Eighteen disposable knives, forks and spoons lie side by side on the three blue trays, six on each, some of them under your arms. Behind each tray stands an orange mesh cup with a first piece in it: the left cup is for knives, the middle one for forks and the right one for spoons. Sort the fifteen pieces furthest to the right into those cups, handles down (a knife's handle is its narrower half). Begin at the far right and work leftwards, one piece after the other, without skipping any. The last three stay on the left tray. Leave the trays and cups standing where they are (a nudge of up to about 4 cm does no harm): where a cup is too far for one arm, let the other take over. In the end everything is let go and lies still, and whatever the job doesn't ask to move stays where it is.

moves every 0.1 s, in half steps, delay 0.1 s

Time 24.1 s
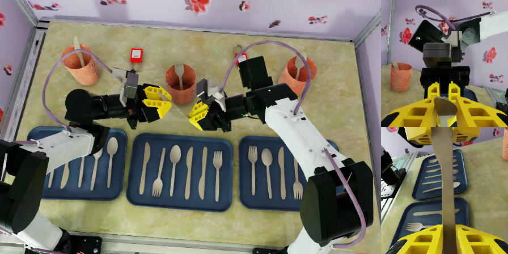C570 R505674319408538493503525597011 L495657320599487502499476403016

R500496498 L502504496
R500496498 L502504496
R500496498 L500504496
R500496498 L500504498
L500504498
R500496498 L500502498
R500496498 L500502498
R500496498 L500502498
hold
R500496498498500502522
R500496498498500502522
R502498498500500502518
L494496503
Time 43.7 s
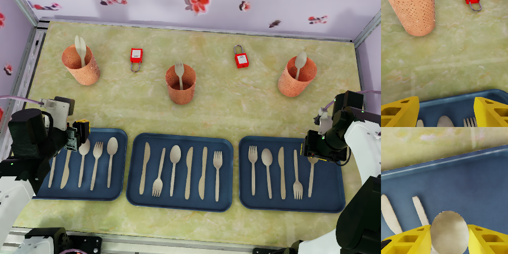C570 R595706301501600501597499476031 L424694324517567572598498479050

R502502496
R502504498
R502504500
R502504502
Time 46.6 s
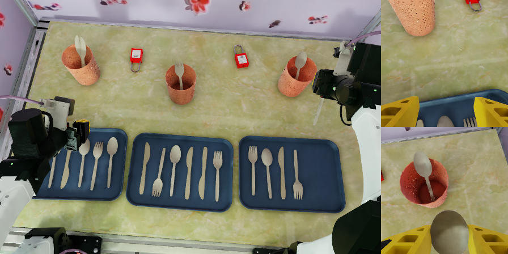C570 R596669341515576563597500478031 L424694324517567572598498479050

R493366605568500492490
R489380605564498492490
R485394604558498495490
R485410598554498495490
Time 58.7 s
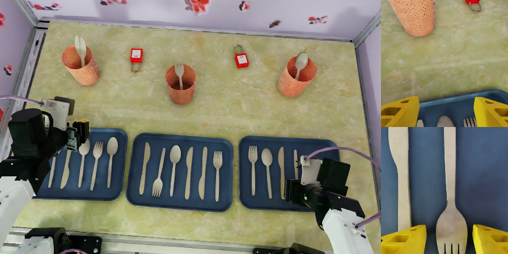C570 R584717278503594533600500493043 L424694324517567573598498479050

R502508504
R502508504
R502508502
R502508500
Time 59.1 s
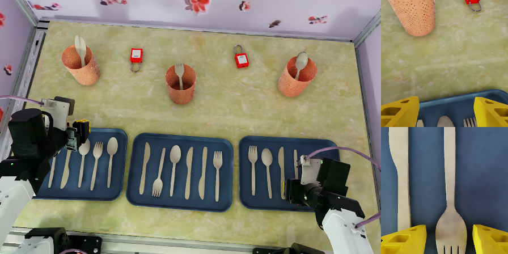C570 R584717279503594535600499493043 L424694324517567573598498479050

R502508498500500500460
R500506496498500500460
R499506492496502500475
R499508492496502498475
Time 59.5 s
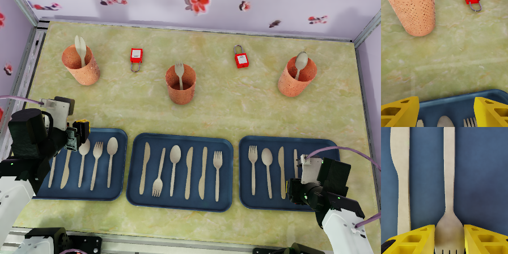C570 R584717280503593536600499493026 L424694324517567573598498479050

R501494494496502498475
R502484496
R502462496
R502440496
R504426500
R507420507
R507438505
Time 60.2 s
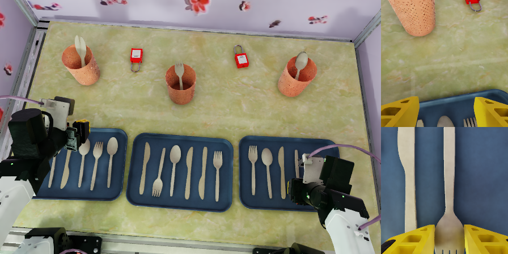C570 R584712279502594534600500493026 L424694324517567573598498479050

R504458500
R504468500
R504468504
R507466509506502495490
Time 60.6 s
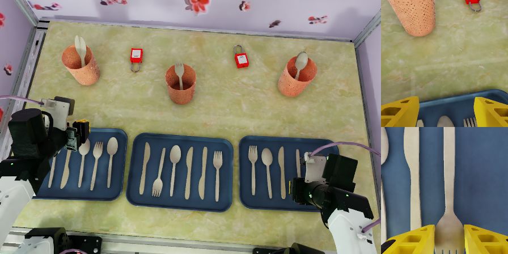C570 R584710278501595532600501493026 L424694324517567573598498479050

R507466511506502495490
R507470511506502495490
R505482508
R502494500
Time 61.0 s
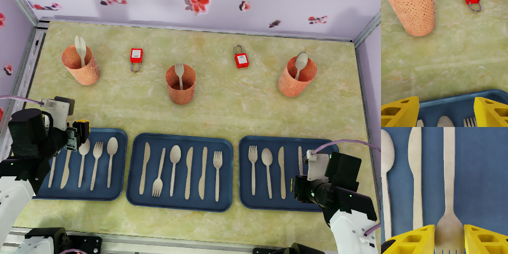C570 R584706279502594534600500493026 L424694324517567573598498479050

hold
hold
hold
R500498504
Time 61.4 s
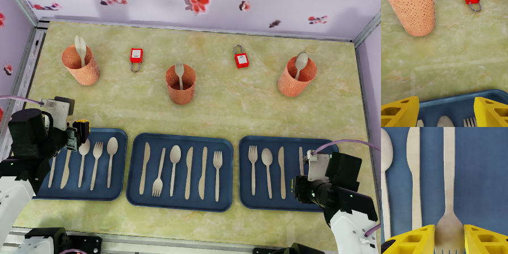C570 R585706279503594533600499493026 L424694324517567573598498479050

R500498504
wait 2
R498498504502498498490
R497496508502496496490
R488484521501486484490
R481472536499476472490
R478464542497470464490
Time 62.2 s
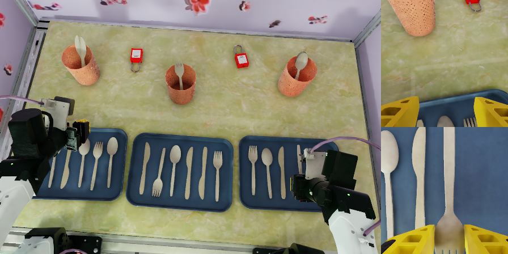C570 R582704281505594535600495499026 L424694324517567573598498479050

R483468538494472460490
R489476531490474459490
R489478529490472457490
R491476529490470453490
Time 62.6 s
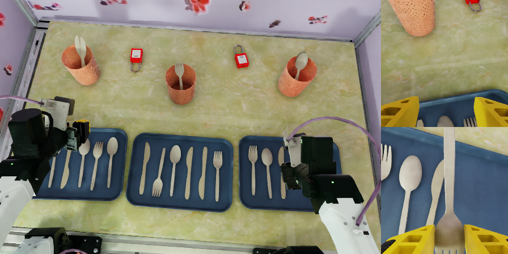C570 R576696290515591538596478517026 L424694324517567573598498479050

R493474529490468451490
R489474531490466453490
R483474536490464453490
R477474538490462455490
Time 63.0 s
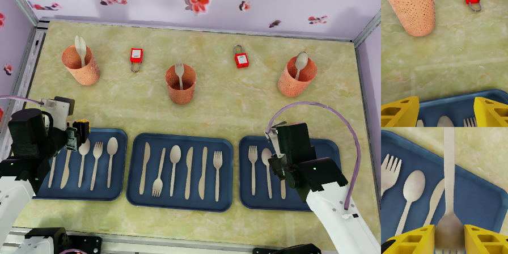C570 R570690297525587541586460533026 L424694324517567573598498479050

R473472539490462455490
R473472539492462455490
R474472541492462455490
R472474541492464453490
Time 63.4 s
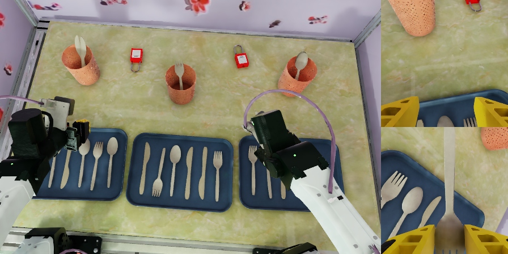C570 R562684305531582547569446548026 L424694324517567573598498479050

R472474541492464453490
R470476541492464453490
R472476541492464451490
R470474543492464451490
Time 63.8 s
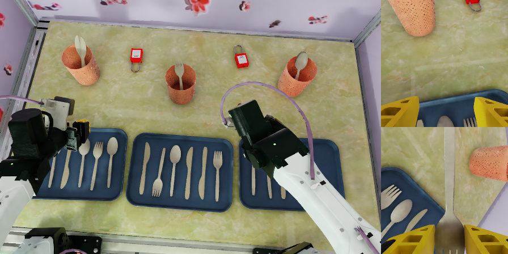C570 R554677312536576554549436559026 L424694324517567573598498479050

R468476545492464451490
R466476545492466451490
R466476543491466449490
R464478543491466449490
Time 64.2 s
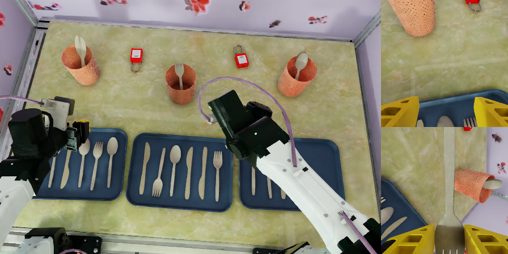C570 R545671320538570561526429565026 L424694324517567573598498479050

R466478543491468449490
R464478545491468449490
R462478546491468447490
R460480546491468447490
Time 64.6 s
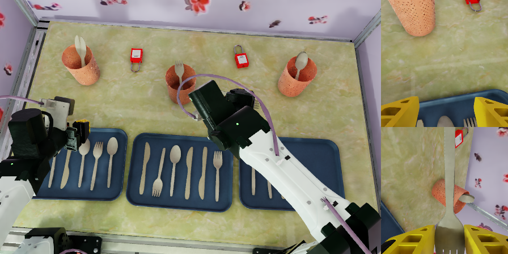C570 R536665327539563567502426568026 L424694324517567573598498479050

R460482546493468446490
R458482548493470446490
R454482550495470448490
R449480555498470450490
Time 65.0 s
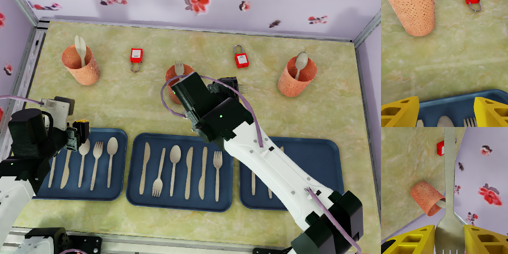C570 R527661333540556573476430567026 L424694324517567573598498479050

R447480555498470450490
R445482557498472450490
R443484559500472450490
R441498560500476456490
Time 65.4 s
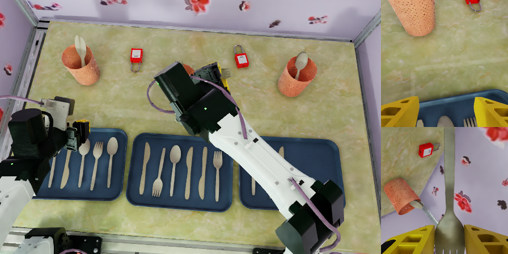C570 R518656340538549579453437562026 L424694324517567573598498479050

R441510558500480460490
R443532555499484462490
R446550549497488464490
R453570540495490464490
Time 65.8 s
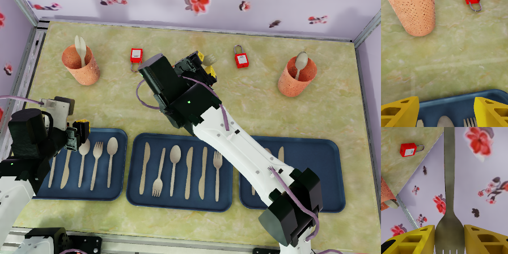C570 R508656347536543583438445556026 L424694324517567573598498479050

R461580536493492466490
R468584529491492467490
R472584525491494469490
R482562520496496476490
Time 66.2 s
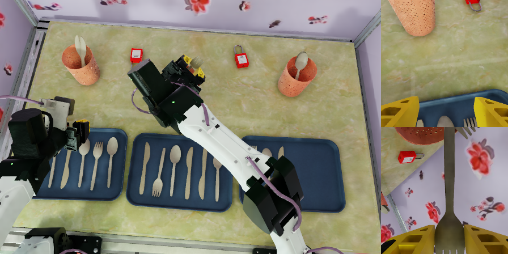C570 R502666351537543583428457554026 L424694324517567573598498479050

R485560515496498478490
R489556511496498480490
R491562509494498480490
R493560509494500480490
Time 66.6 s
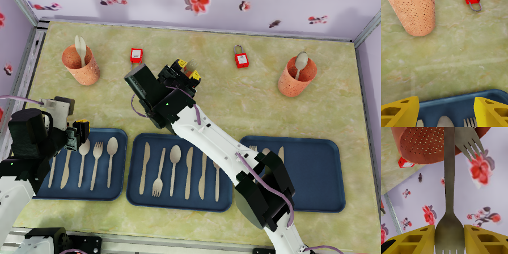C570 R500672352538542582424463554026 L424694324517567573598498479050

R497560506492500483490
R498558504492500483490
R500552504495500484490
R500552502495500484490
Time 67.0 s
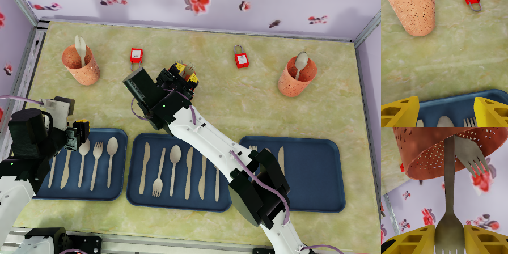C570 R499676352538543582423467554026 L424694324517567573598498479050

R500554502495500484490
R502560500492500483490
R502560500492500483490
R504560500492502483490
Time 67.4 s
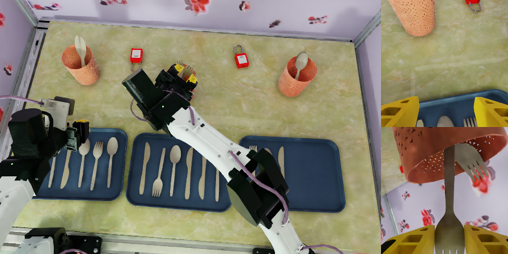C570 R498677352538543582422467553026 L424694324517567573598498479050

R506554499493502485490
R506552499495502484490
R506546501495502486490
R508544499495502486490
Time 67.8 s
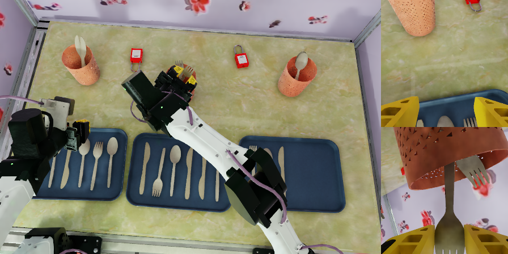C570 R498679352538543582422469554026 L424694324517567573598498479050

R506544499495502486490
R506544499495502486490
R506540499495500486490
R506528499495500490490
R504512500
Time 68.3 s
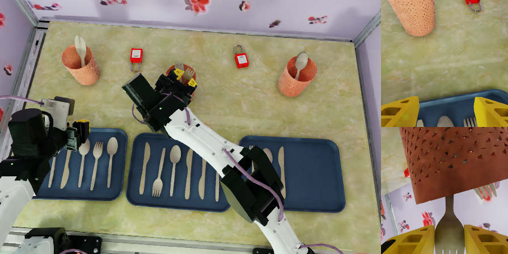C570 R498684352541543580421473555026 L424694324517567573598498479050

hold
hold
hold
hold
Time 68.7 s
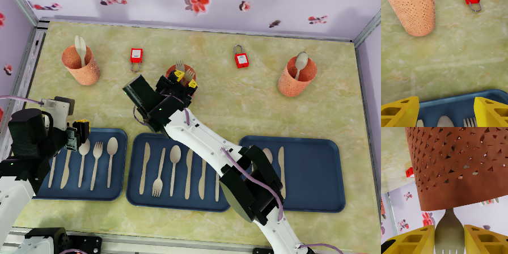C570 R498685352542543580420475555026 L424694324517567573598498479050

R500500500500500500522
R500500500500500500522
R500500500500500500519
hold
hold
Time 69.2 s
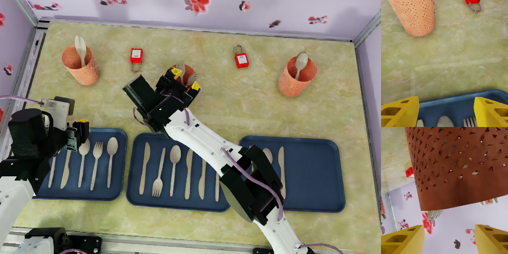C570 R498685352542543580420475555046 L424694324517567573598498479050

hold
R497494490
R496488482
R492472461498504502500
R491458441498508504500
